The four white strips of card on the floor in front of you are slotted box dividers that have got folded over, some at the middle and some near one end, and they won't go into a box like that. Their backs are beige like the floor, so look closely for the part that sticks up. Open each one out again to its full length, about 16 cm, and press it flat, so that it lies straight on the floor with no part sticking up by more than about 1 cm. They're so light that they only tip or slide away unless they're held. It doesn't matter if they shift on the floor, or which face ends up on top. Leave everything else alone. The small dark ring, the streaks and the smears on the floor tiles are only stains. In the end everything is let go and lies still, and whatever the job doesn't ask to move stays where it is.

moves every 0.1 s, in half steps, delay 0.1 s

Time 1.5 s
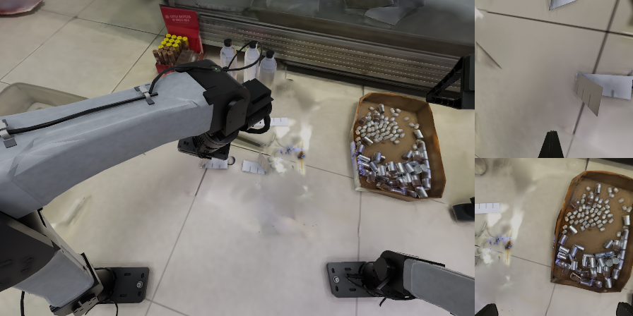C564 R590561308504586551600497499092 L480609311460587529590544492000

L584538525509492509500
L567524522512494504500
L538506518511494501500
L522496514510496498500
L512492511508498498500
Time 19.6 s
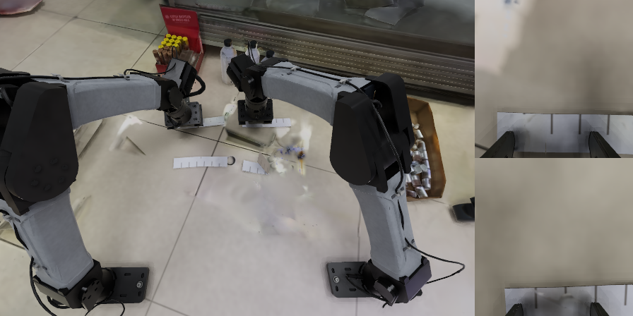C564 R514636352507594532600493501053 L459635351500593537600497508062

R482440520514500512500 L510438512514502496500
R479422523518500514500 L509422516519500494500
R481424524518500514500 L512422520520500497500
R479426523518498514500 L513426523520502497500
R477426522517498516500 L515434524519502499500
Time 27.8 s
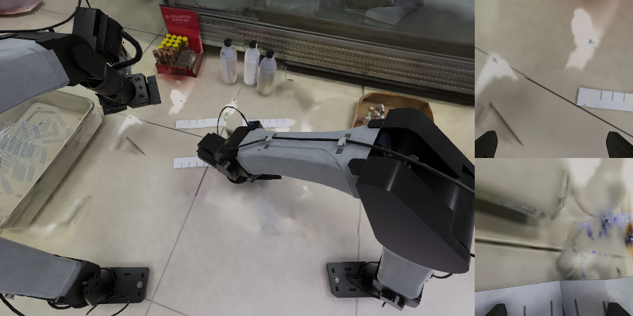C564 R520632310538579547592466483079 L435604344498589545598493519091

R516526483488498518500
R517528482491498520500
R518528483490498519500
R517530482490498522500
R517532482493496526500
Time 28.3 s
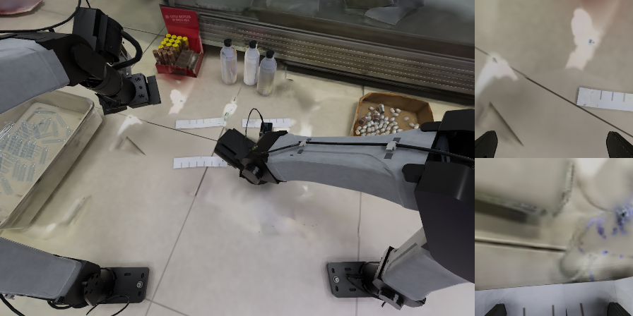C564 R521635310521585549597486482079 L435604344498589545598493519091

R515528481492496516500
R515528481491496513500
R514526482492496514500
R515526481491496509500
R514526482488498501500
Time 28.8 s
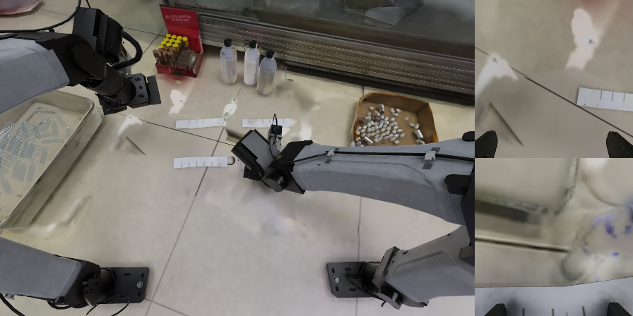C564 R521635310506585552599503484079 L435604344498589545598493519091

R514528482487500495500
R516528483487502495500
R516526483488502496500
R513526484488502496500
R514528482488502496500
R516528483488502496500
R516528483487502495500
R516528483487502495500
R514526482488502496500
R513526484488502496500
R516528483488502496500
R511510488492502498513
R508494493496502503513
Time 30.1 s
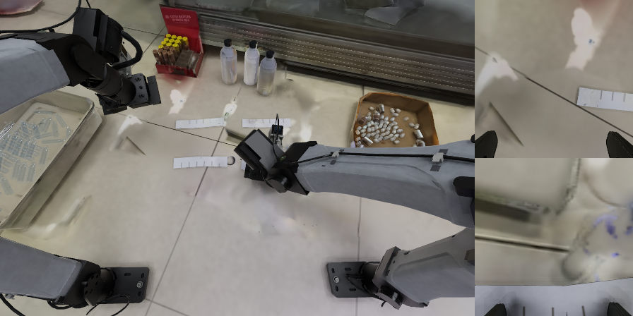C564 R521635310505585552599503485085 L435604344498590545598493519091

R504462500505502507506
R496432507513502514500
R496394503514502512500
R497364501514502512500
R504362488513502509500
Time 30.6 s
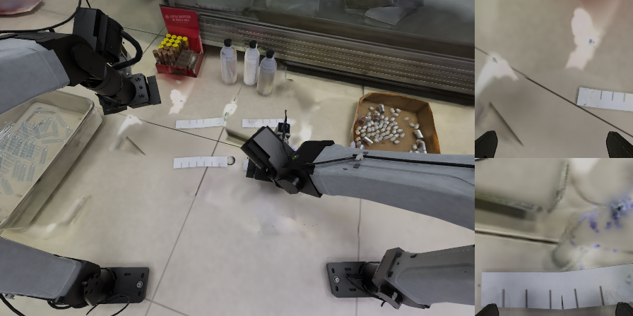C564 R526627306505587550599503485091 L435604344498590545598493519091

R502362488516502513500
R504388484516502513500
R500410487516502513500
R491436495513502509500
R489454503511504508500
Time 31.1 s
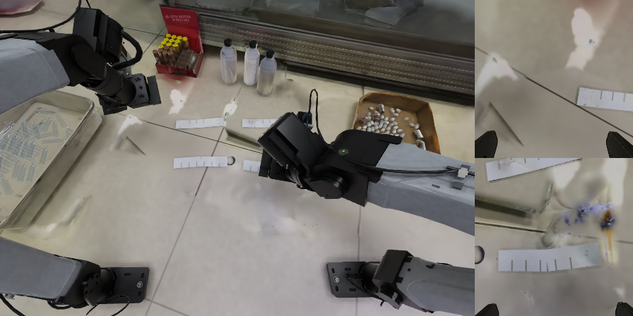C564 R530612301502585552599507485091 L435604344498590545598493519091

R486462509511504506500
R486462509511504506500
R485462510511502506500
R485462510512502507500
R487466511511502506500
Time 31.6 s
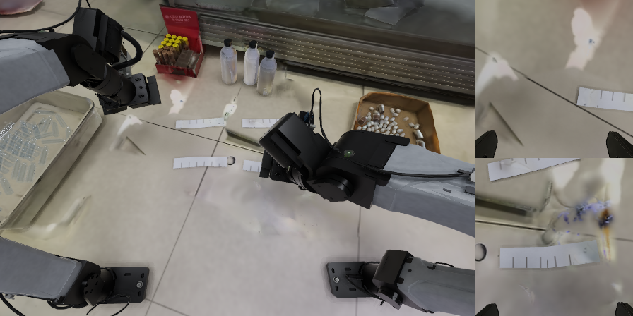C564 R529611301501585553599508485091 L435604344498590545598493519091

R493474510509502505500
R497486505
R499496502
hold
hold
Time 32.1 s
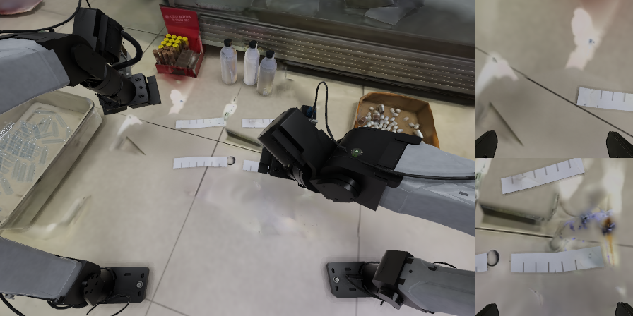C564 R528607302501583556598510484091 L435604344498590544598493519091

hold
hold
hold
hold
hold
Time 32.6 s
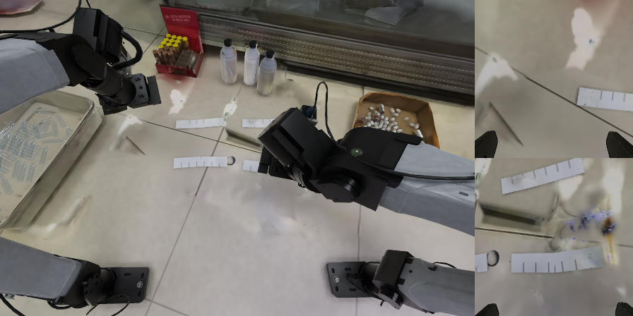C564 R528607302501583556598510484091 L435604344498590544598493519091

hold
hold
hold
hold
hold
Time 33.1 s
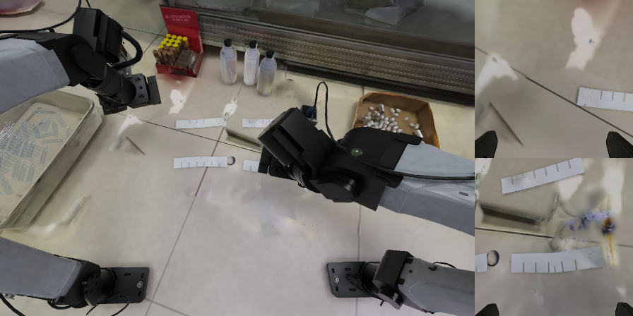C564 R528607302501583556598510484091 L435604344498590544598493519091

hold
hold
hold
hold
hold
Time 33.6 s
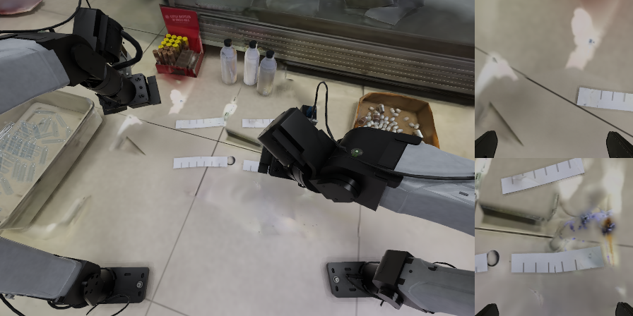C564 R528607302501583556598510484091 L435604344498590544598493519091

done
